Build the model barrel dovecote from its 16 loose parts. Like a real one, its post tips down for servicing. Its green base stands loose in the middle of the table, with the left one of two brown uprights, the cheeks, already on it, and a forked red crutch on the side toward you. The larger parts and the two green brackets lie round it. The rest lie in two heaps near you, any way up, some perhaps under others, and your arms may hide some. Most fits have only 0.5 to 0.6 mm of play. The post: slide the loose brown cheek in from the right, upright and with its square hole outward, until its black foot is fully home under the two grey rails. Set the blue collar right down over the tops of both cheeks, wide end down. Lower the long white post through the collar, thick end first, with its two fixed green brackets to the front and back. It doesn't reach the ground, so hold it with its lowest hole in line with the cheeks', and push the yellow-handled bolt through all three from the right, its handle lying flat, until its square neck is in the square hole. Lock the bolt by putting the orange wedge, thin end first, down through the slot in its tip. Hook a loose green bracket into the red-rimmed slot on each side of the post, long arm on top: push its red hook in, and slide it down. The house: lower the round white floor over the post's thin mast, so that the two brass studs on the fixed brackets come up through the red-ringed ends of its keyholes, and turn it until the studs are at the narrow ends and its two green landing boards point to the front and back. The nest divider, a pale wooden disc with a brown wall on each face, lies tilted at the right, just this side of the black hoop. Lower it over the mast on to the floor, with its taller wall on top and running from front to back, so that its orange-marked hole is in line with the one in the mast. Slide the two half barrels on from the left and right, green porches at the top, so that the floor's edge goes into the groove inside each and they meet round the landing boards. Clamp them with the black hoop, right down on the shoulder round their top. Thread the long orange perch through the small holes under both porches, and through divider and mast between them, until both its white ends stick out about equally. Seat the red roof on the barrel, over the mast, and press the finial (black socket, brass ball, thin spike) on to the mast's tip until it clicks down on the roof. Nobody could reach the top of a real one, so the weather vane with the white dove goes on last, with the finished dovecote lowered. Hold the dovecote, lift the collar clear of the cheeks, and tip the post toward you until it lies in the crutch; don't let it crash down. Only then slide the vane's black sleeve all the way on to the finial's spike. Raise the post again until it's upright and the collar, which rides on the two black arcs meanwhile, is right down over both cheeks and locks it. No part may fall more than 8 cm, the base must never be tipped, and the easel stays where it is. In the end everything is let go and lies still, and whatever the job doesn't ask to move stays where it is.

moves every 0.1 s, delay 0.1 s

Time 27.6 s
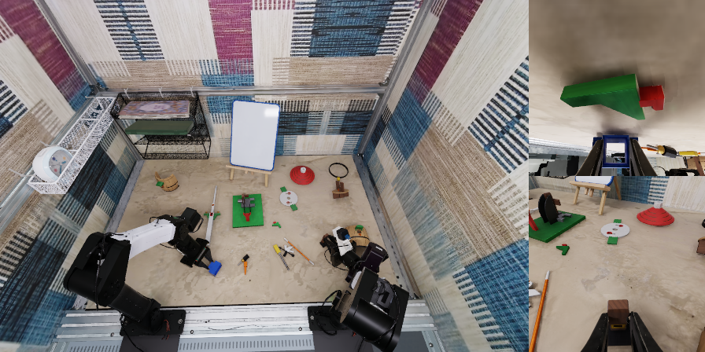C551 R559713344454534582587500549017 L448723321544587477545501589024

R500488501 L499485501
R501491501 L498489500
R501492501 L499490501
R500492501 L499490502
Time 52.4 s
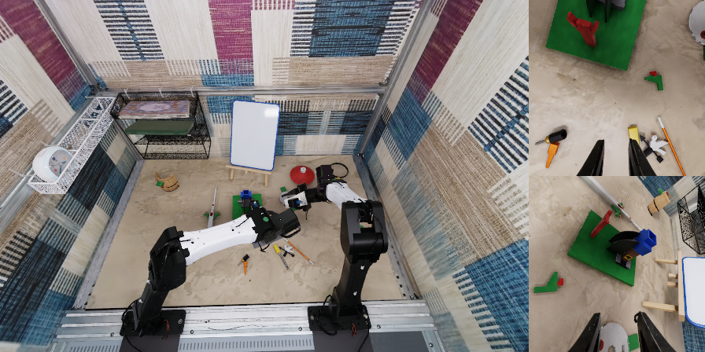C551 R518701379415550515477438575030 L499703342495591540594490534023

L510509464484495500500
L515513464483495500500
L516515466483495500500
L515514471484496501500
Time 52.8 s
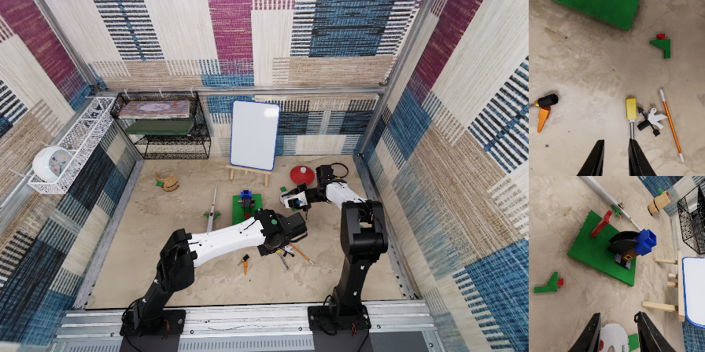C551 R518701379415550515477438575030 L505706333498597525591492540023

L513514476487497501500
L511511481489498502500
L510510485491498502500
L508509487492499502500
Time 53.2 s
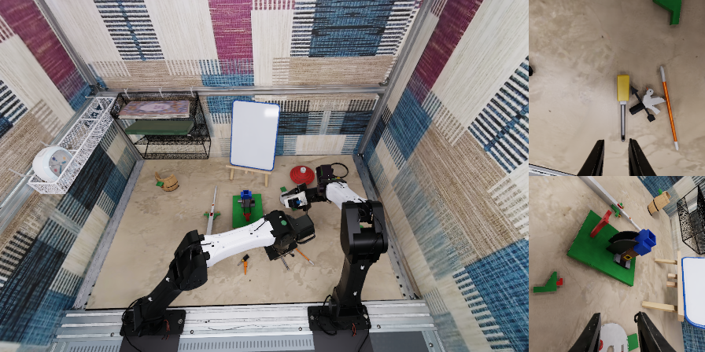C551 R518701379415550515477438575030 L513710329500599513590494544023

L504509487494499503500
L502507488495500503500
L502506489495500503500
L502506490496500503500
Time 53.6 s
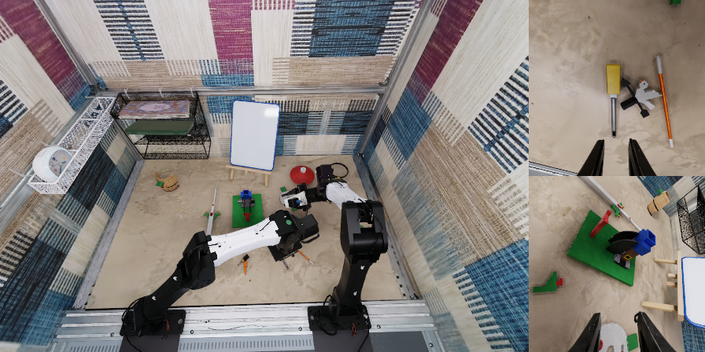C551 R518701379415550515477438575030 L517712328502600508589494546023

L501506490496500503500
L500507490496500504500
L498505490497501504500
L496504491497501504500
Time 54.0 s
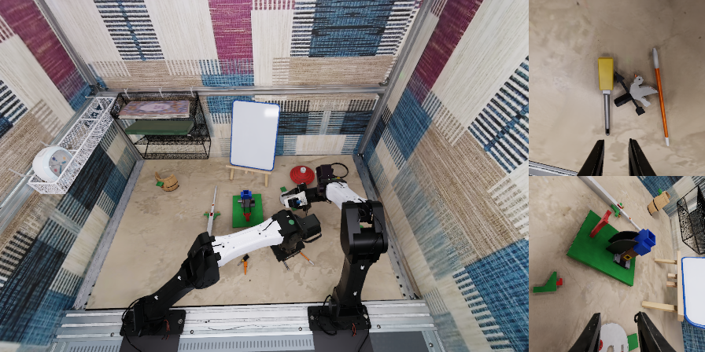C551 R518701379415550515477438575030 L519713327503600506588494547023

L493503491498501504500
L493502492498501504500
L493502492499501504500
L493502492499501504500
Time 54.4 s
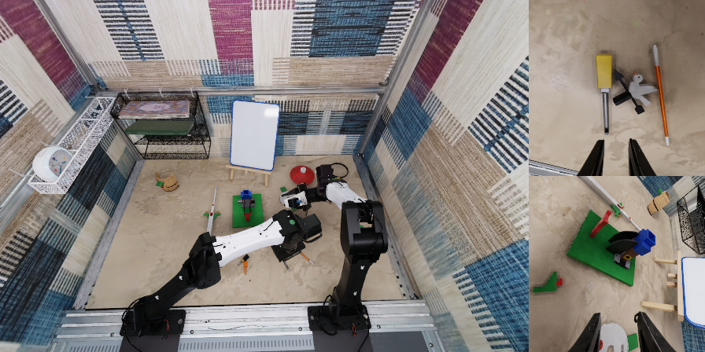C551 R518701379415550515477438575030 L519714327503600505588495547023

L494502493499501504500
L495502495499501503500
L495502498
L497502500
